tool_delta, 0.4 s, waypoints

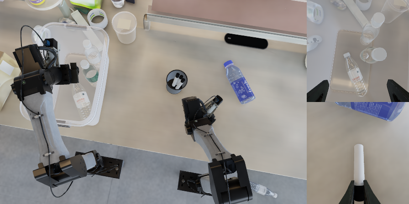R 240 1023 210, 51 75 42, 69 -6 -72, 15. L -318 799 313, 5 86 51, 100 -6 2, 92. Camera 1064, 0 97 24, 100 0 0

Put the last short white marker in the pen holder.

R575433410513462540485 L500500500500500500501
